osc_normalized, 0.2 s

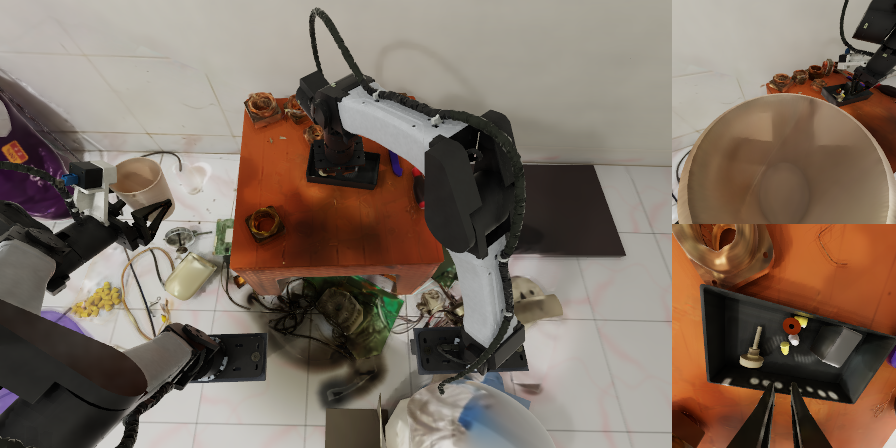R 388 -6 48, 12 -2 -99, 6 -100 3, 19. L 274 343 153, 80 -45 -40, -47 -88 3, 71. Camera 21 24 641, 37 -3 -93, -3 -100 2

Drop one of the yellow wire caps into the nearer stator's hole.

[-0.003, -0.005, -0.015, -0.001, 0.011, -0.002, 0.57, 0.000, 0.000, 0.000, 0.000, 0.000, 0.000, 0.04]
